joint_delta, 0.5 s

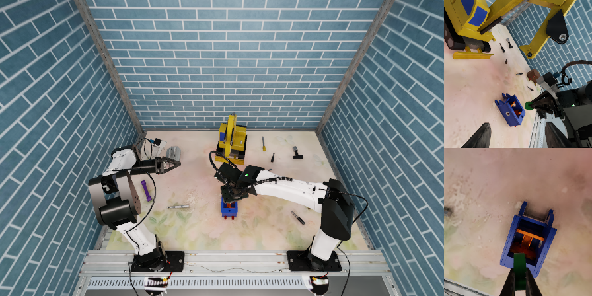R joints 59 102 81 -52 7 41, 226 23 130, 25 19 -95, 30 -95 -12, 12. L joints 19 101 74 -76 76 49, 328 247 217, 27 -94 -23, -49 -33 80, 58. Camera -130 62 874, 64 -1 -77, 0 -100 1

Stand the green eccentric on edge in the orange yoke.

R470643659331454649488 L500500500500501500501
